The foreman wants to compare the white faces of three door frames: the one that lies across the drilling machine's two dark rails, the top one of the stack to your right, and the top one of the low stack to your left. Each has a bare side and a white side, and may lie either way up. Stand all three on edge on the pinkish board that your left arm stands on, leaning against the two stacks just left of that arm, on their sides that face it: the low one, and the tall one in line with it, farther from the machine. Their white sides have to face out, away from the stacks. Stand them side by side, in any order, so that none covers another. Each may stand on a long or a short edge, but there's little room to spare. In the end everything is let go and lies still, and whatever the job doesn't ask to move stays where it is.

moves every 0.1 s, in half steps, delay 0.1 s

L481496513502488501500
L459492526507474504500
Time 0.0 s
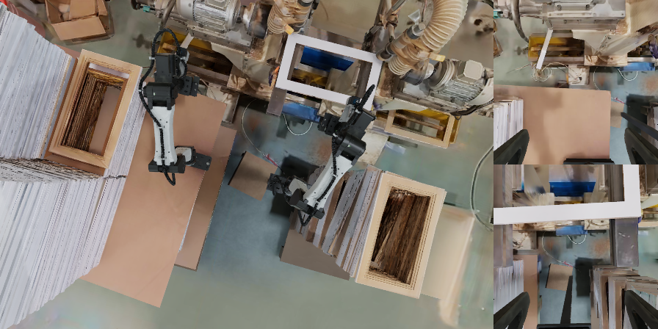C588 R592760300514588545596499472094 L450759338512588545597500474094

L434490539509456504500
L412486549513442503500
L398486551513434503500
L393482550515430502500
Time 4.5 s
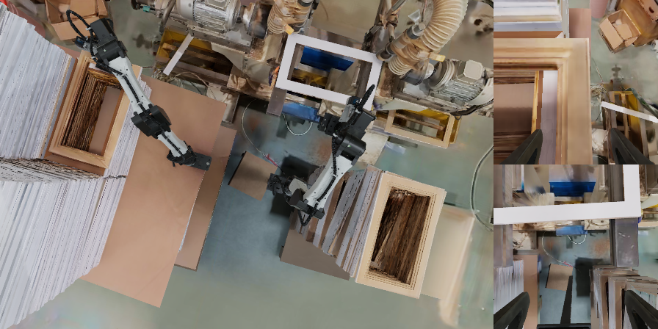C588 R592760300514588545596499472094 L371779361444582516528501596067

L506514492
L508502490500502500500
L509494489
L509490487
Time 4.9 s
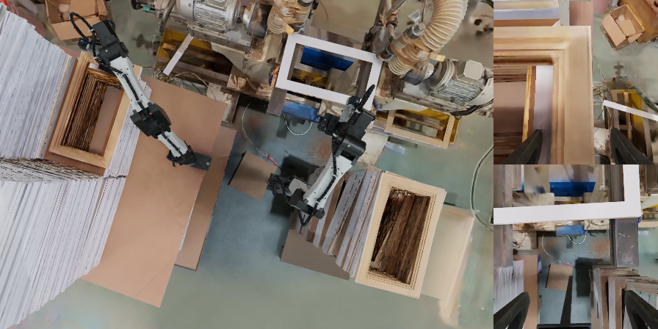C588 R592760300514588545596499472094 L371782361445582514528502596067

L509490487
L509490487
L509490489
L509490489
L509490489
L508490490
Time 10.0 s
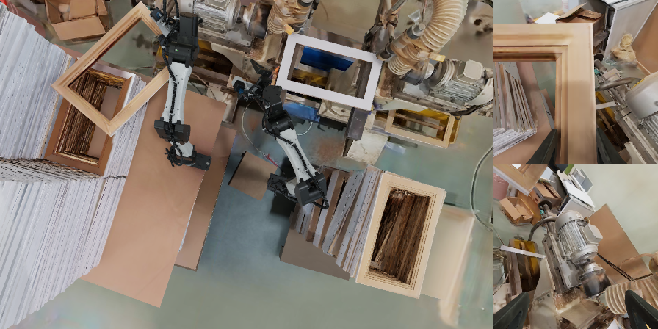C588 R498758346443522579549431554094 L432756380438554557569503572037

R351460495579456493500 L487478497502498514490
R353462486579456495500 L486480493499498513490
R356468473582458496500 L488482495501498510490
R358470466582460498500 L491486496500498508490
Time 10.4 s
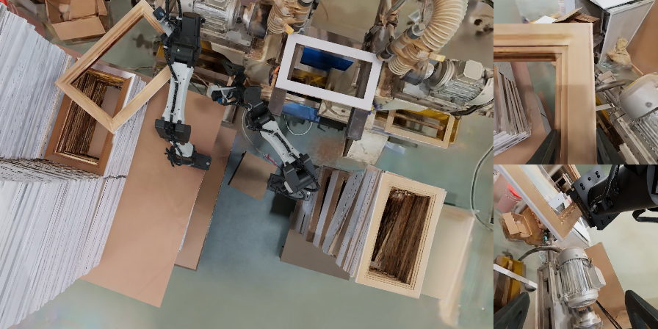C588 R474762345426505567532415542094 L432756381438554558569502572037

R362468457585460502500 L493488498500498506490
R366464449586462506500 L494490500501498504490
R374470439588462509500 L493490498
R380480431586464510500 L491490498500500508490
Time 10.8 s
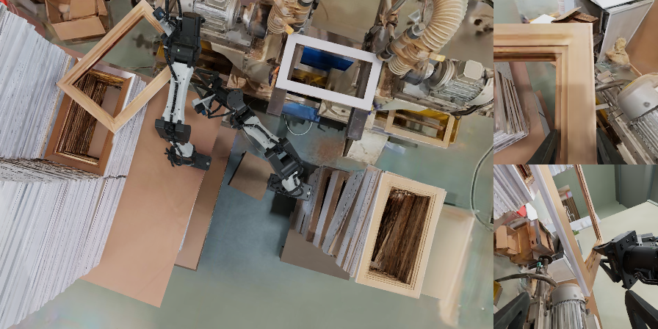C588 R452768339414490549522404519094 L433757381440555558569500572037

R388492423586466512500 L491488496498500509490
R393500417585468514500 L491486496499498511490
R416494426575474515500 L488482495499498511490
R435490435564478516500 L488480495499498511490
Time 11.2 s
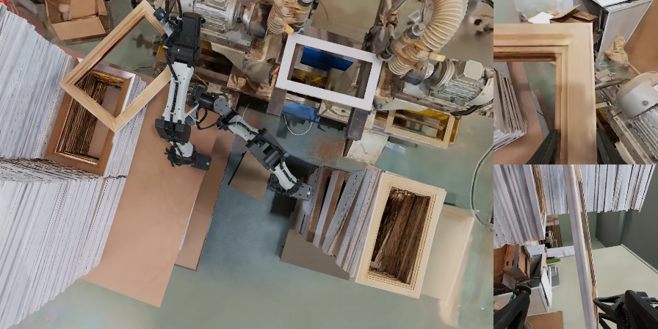C588 R434775329407475526523403490094 L433758381440555558569499572037

R469480463542490511500 L488480495499498511490
R491478490523498510500 L488480495499498511490
R500480500512502507500 L488480495499498511490
R501484502508502506500 L488480495499498511490
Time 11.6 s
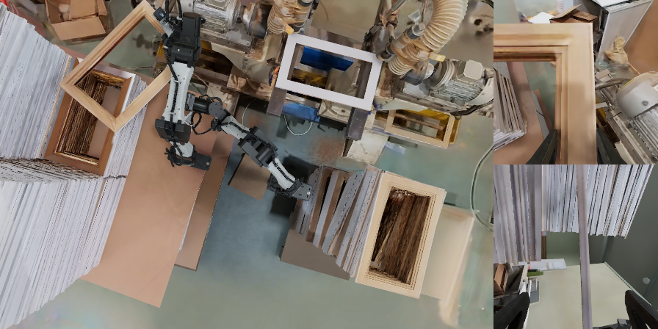C588 R430775325406470519526406479094 L433758381440555558569499572037

R501484502508500506500 L488480495499498511490
R501484502506500507500 L488480495499498511490
R501484502506500507500 L488482495499498511490
R501484504506500507500 L488482495499498511490
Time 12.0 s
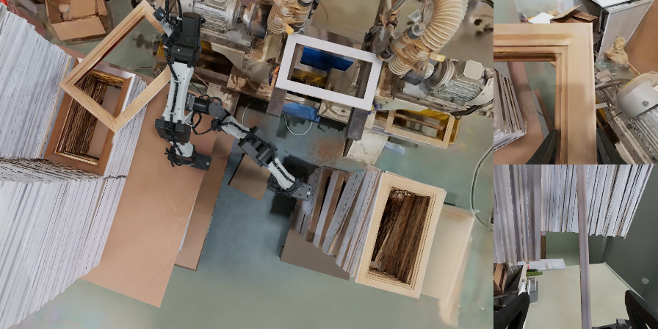C588 R430775325406470519526406478094 L433757381440555558569499572037

R501486502506500507500 L491486496498500509490
R499486502506500507500 L493490496498500507490
R499486502506500507500 L495490497
R499486504506500507500 L495490497
